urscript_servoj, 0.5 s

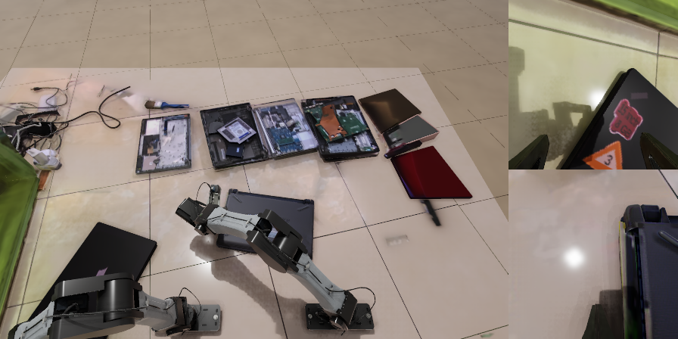R joints 59 139 104 -37 36 59, 355 163 17, 64 -9 -77, -12 -99 2, 0. L joints 106 98 58 -24 15 -9, -65 615 70, 14 48 -87, 91 29 30, 86. Camera -99 30 948, 57 -1 -82, -1 -100 0
servoj([1.0261, 2.4270, 1.8198, -0.6490, 0.6355, 1.0284]) # right
rq_move(255) # right
servoj([1.8510, 1.7158, 1.0164, -0.4175, 0.2679, -0.1582]) # left
rq_move(18) # left

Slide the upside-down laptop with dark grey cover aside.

servoj([1.8099, 1.9417, 1.2154, -0.5837, 0.3382, 0.1947]) # left
